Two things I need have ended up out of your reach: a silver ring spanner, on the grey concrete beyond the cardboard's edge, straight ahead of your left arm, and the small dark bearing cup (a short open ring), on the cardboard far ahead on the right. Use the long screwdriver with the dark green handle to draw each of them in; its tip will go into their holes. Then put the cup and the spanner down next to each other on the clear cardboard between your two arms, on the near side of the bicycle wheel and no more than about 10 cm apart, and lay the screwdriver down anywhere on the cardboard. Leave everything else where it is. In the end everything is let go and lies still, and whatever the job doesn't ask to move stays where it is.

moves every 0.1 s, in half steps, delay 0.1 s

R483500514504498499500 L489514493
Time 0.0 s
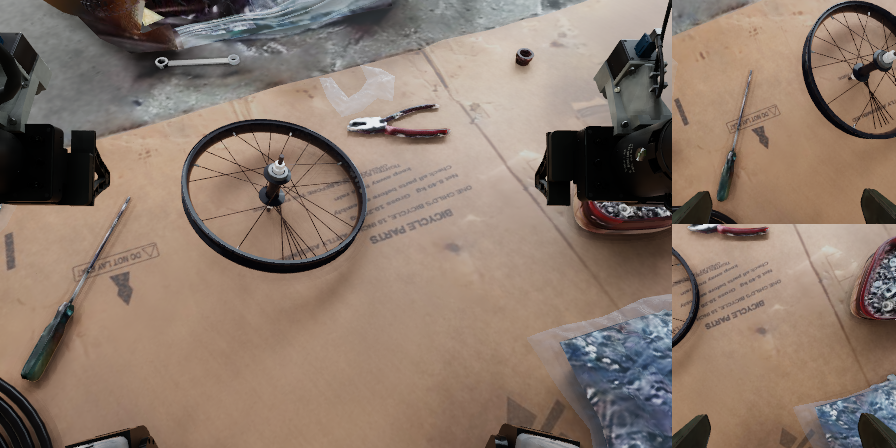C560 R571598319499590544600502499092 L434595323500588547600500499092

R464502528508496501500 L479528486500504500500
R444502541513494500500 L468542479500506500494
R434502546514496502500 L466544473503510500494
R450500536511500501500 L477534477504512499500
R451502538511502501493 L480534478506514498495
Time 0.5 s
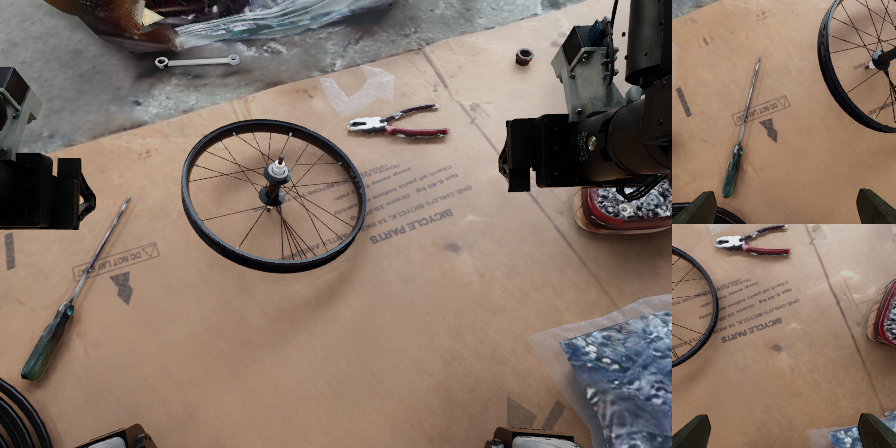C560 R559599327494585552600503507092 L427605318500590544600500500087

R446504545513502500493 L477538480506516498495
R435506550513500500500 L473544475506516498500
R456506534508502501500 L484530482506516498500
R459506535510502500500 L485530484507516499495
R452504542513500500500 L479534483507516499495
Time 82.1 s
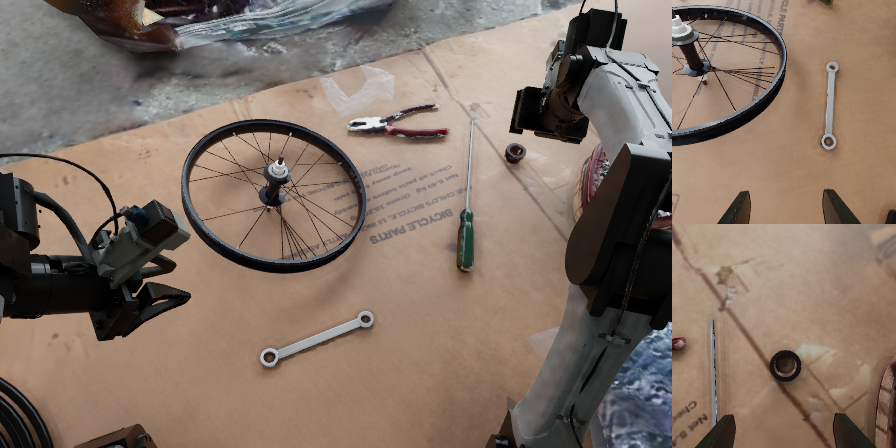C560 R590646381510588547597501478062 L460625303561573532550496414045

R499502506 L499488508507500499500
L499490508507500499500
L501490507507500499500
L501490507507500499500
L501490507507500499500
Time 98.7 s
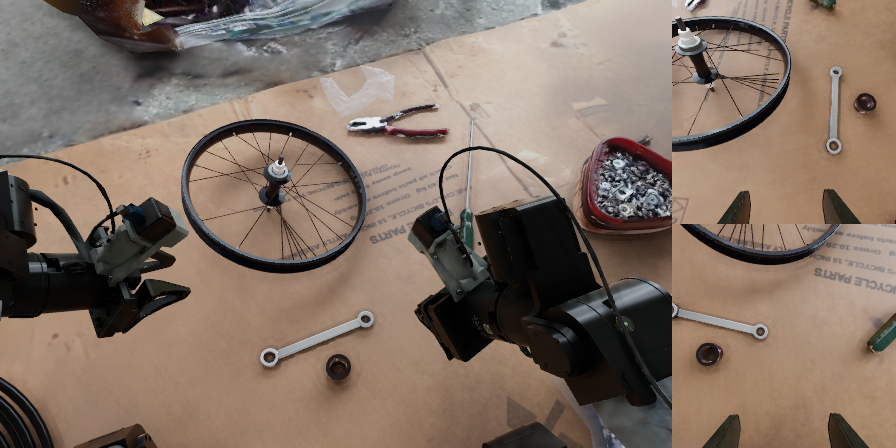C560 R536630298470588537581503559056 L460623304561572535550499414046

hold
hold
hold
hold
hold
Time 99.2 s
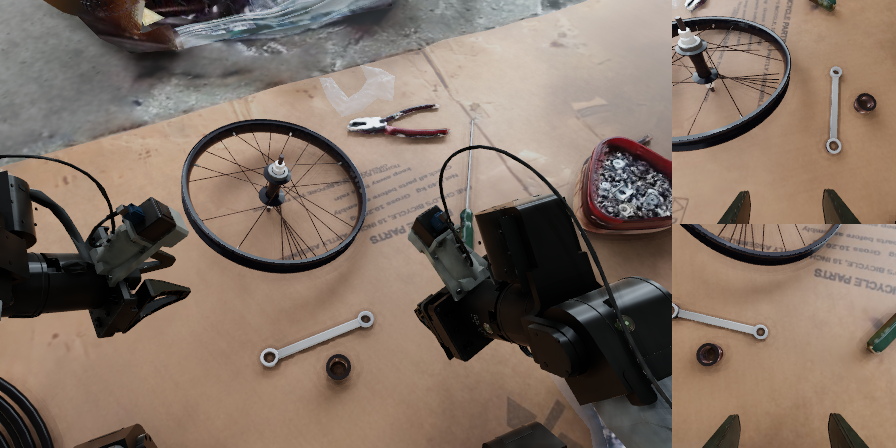C560 R536630298470588537581503559056 L460623304561572535550499414046

hold
hold
hold
hold
hold
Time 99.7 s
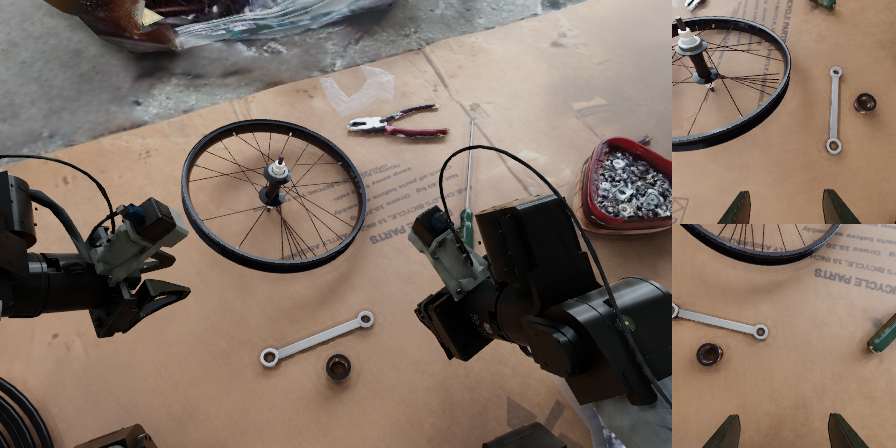C560 R536630298470588537581503559056 L460623304561572535550499414046

done
